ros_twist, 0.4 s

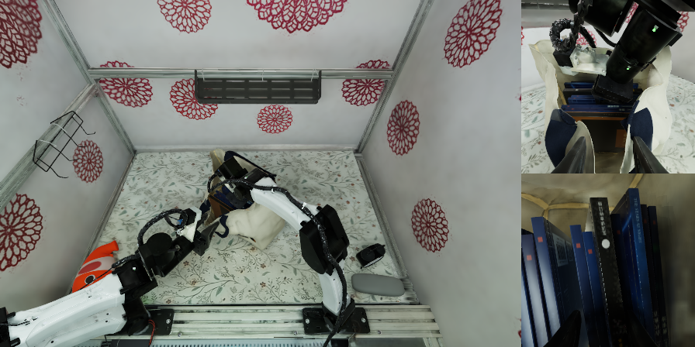R 384 -1 147, 48 14 -86, 69 -67 28, 41. L 235 85 219, 80 -57 -17, -58 -82 -1, 44. Camera -127 -68 881, 64 -1 -77, -1 -100 0

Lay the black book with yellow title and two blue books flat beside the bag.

right_twist: {linear: {x: 0.001, y: -0.002, z: -0.004}, angular: {x: 0.06, y: 0.08, z: 0.02}}
right_gripper: {position: 0.038}
left_twist: {linear: {x: 0.000, y: 0.000, z: 0.000}, angular: {x: 0.00, y: 0.00, z: 0.00}}
left_gripper: {position: 0.000}
